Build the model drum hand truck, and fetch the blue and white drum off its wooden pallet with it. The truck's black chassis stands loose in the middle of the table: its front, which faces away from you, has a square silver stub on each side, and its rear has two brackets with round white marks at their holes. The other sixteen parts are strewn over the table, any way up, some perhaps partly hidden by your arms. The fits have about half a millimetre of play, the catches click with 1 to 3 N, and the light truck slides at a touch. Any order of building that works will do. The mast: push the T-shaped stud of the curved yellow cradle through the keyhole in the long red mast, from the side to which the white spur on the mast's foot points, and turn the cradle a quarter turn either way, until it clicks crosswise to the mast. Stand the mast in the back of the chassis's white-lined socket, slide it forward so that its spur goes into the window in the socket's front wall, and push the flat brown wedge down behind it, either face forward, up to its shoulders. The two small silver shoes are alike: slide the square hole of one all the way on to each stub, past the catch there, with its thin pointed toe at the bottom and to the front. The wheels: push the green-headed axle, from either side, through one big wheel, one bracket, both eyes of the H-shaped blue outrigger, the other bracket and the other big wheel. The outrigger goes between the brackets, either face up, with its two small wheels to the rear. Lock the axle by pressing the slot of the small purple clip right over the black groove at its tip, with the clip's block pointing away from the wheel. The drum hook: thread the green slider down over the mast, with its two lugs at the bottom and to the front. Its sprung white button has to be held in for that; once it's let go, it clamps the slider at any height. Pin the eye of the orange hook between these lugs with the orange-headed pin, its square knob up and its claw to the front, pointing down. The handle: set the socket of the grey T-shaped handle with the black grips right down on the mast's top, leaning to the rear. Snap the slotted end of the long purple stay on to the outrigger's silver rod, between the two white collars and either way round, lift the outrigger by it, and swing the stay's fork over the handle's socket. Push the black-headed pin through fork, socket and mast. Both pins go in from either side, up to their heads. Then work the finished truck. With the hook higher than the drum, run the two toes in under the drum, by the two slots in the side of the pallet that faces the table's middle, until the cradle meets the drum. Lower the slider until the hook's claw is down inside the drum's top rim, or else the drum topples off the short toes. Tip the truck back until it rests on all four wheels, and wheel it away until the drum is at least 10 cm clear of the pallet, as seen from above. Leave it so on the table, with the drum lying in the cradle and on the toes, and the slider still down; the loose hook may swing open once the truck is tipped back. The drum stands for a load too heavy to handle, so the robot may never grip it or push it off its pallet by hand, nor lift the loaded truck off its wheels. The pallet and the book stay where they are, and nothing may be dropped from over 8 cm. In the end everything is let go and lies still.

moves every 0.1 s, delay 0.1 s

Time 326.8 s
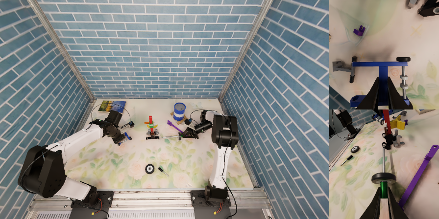C550 R531691352419554478494528596015 L429681339504597525561518422015

R500501500 L535504489501506487490
L542506488500506484490
L545507484498505483490
R499501500 L545508483497504482490
